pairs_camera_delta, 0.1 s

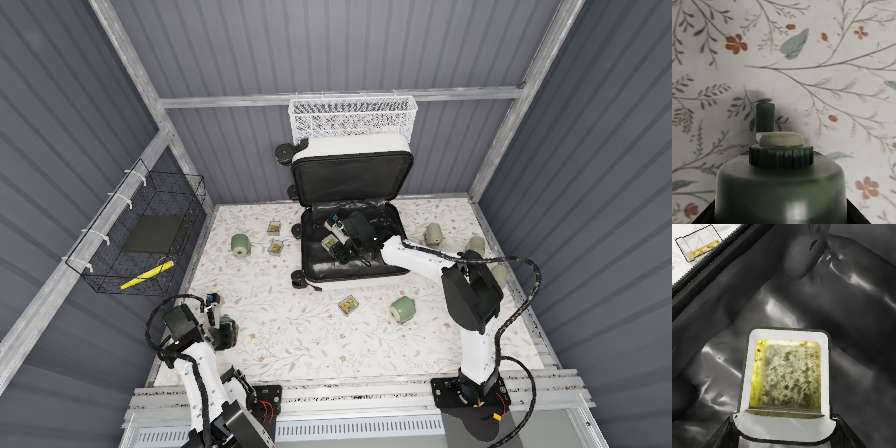R 5 81 925, -47 11 88, 72 -53 45, 53. L -332 317 812, -3 19 98, 99 -9 5, 63. Camera 873, -2 -65 -76

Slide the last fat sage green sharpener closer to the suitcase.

R: position x=-8 y=-7 z=-51 rotation rx=+1.2 ry=-4.0 rz=-2.4 grip=-11 | L: position x=+10 y=-7 z=+2 rotation rx=+0.4 ry=-0.2 rz=-1.0 grip=-10
